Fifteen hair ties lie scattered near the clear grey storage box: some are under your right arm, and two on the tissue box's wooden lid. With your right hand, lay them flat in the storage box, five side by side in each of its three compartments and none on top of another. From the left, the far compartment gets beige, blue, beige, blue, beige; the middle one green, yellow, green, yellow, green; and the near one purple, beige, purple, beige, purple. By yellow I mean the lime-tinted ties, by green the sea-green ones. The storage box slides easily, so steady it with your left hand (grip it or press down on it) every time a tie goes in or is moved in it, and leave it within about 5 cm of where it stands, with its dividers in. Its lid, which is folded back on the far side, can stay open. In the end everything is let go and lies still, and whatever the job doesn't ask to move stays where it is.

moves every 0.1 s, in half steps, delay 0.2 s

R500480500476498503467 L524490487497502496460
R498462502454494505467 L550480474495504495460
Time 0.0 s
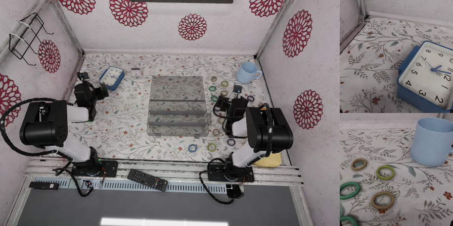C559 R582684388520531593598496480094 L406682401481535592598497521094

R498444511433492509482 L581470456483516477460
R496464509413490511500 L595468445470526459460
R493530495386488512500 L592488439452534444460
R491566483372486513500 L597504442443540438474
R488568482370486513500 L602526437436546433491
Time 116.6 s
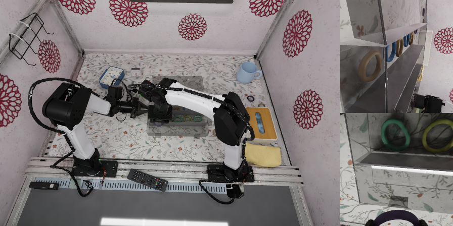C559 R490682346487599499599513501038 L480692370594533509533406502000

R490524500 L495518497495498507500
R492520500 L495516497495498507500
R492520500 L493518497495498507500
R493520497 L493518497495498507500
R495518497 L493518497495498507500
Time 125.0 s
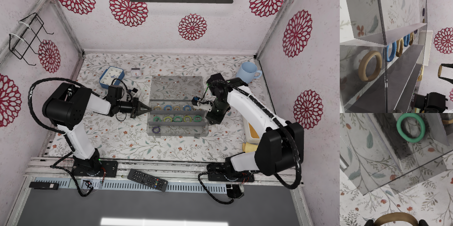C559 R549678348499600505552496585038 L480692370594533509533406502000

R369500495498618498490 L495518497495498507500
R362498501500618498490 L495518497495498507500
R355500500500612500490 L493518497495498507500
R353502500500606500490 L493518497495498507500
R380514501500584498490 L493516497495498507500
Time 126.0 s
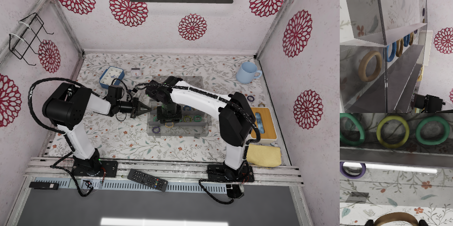C559 R502682346501600497600499504038 L480692370594533509533406502000

R491540506501506496490 L493518497495498507500
R493530504 L495518497495498507500
R494520501 L495518497495498507500
R496514501 L495516497495498507500
R496514501 L493516497495498507500
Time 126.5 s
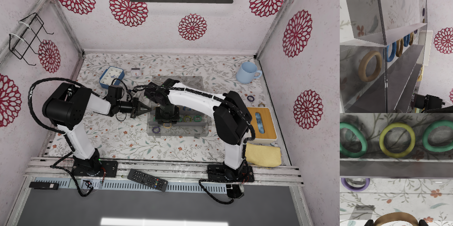C559 R501686347500600498600500501038 L480692370594533509533406502000

R496514501 L493518497495498507500
R498512500 L493516497495498507500
R500508500 L495518497495498507500
R500504502 L495516497495498507500
R503502504 L495518497495498507500
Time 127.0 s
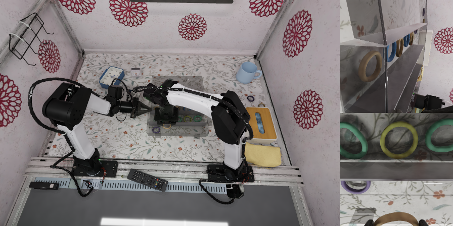C559 R500687347501600498600499500038 L480692370594533509533406502000

R502502502 L493518497495498507500
L493518497495498507500
L493518497495498507500
L495518495495498507500
L495518495495498507500
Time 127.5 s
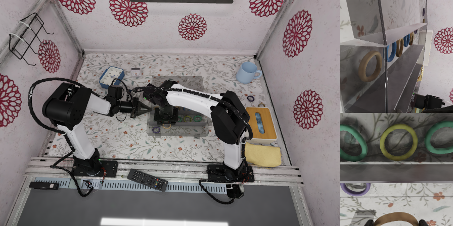C559 R500687347501600499600499499038 L480692370594533509533406502000

R502524498 L495518497495498507500
R504546497 L493518497495498507500
R504566497 L493518497495496507500
R496570501 L493516497495498507500
R489556506503498506490 L495518497495498507500
R485542509505498507490 L493518497495498507500
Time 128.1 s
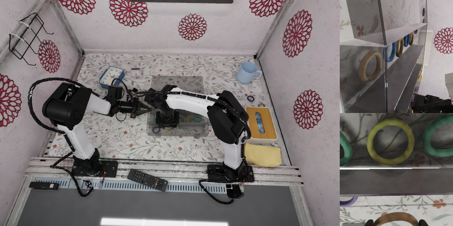C559 R502695346504600497600496500038 L480692370594533509533406502000

R487528509505500507490 L495518497495498507500
R489522508505500505490 L493518497495498507500
R493514505503500504514 L495518497495498507500
R495510505503500504508 L493516497495498507500
R496508503500500502505 L495516497495498507500
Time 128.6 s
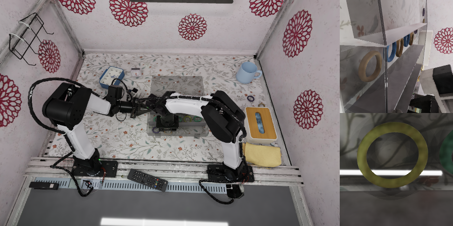C559 R502702346503600498600497500039 L480692370594533509533406502000

R498502500 L493518497495498507500
R500468500 L495518497495498507500
R500438500 L493516497495498507500
R518406511500500500513 L495516497495498507500
R535382522503502504513 L495518497495498507500
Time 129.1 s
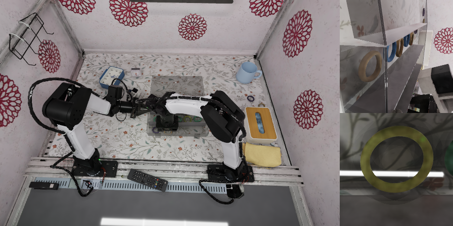C559 R501703346502600499600498500046 L480692370594533509533406502000

R581394541503504504508 L495516497495498507500
R624414559503506504500 L493518497495496507500
R650446570500506502500 L493518497495496507500
R660472566498502498500 L493518497495496507500
R655484561498498498500 L493518497495496507500
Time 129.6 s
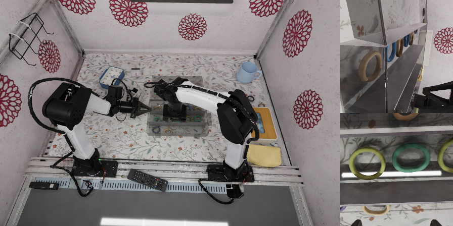C559 R512688354501600500600499494059 L480692370594533509533406502000

R649484562500496500500 L493518497495498507500
R645480565502496502500 L493518497495496507500
R646478569505494503500 L493518497495496507500
R640484568505494503500 L493518497495498507500
R632488572505492503500 L493516497495496507500
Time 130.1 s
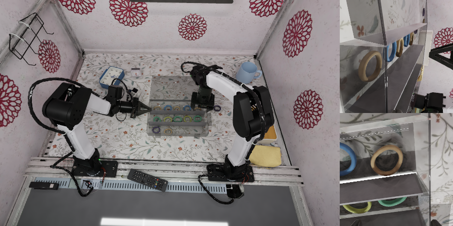C559 R545688369502600497599497484059 L480692370594533509533406502000

R595516559504490501500 L493516497495498507500
R564538545502488502500 L495518497495498507500
R528542527502486502500 L493518497495498507500
R508540521505488503500 L495516497495498507500
R505536513505492503500 L493518497495498507500
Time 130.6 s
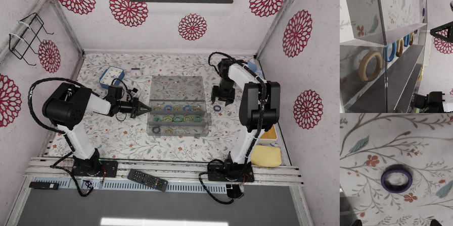C559 R567691379502600497598497481059 L480692370594533509533406502000

R503534514505496503500 L495518497495498507500
R503522514505496503500 L493518497495498507500
R502512512 L495516497495498507500
R502502508 L493516497495498507500
R503498506 L495518497495498507500
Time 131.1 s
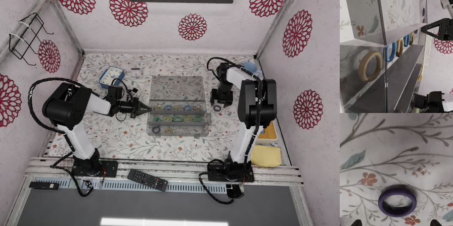C559 R567698381502600497599498485059 L480692370594533509533406502000

L495518497495498507500
L495518497495498507500
L493518497495496507500
L493518497495496507500
L493518497495498507500
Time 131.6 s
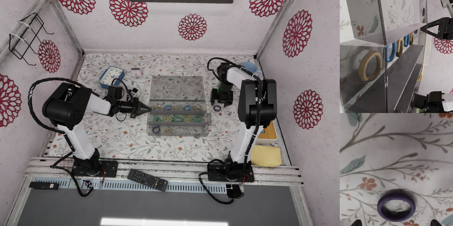C559 R568698382502600499599498486059 L480692370594534509533406502000

L493518497495496507500
L493516497495498507500
L493518497495498507500
L493518497495498507500
R499512504 L495518495495498507500
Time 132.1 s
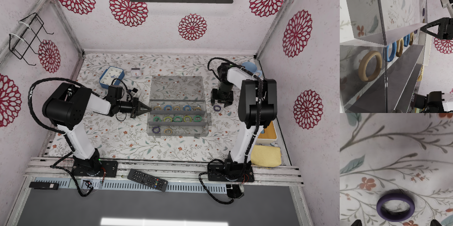C559 R568699382501600498599498486059 L480692370594534509533406502000

R500524510 L495516497495498507500
R500532510 L495516497495498507500
R502538508 L493518497495498507500
R501544504498502500493 L493518497495498507500
R500546502498502500493 L493518497495498507500
R501536504500502500470 L495518497495498507500
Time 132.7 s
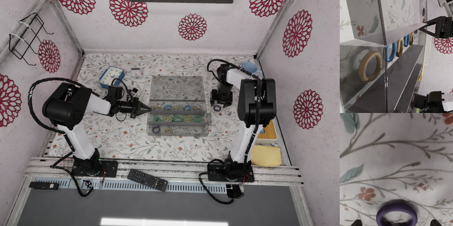C559 R568702382501600499599499486058 L480692370594534509533406502000

R499524504500502500474 L495518495495498507500
R500518500498500498486 L495518495495498507500
R500516500498500498490 L493518497495498507500
R500486500498500498491 L493516497495496507500
R500456500498500498491 L493516497495498507500
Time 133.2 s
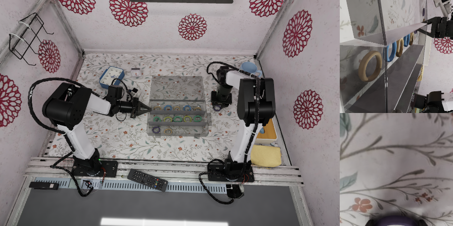C559 R568705383501600499599499486037 L480692370594534509533406502000

R498406502 L495518497495498507500
R497360505 L493518497495498507500
R477352486502496500490 L495518497495498507500
R455364460 L493516497495498507500
R419412420494492499490 L495516497495498507500
R386448398492490500490 L493518497495498507500
